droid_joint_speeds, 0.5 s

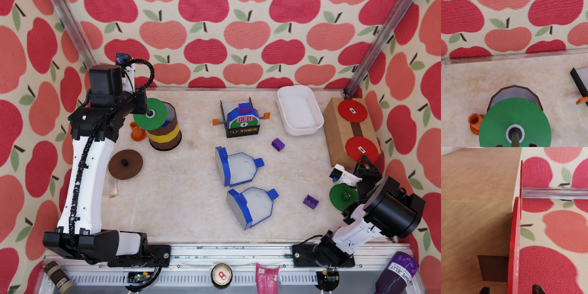R joints -45 95 7 83 -34 -92, 298 -468 131, 98 -18 -8, 8 -2 100, 30. L joints -4 78 98 -53 0 0, 380 280 389, 83 -6 -55, -8 -100 -1, 20. Camera -141 50 963, 51 -1 -86, 0 -100 1

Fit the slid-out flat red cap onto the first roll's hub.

[-0.06, -0.12, -0.05, -0.07, -0.06, -0.01, 0.67, 0.00, 0.00, 0.00, 0.00, 0.00, 0.00, 1.00]
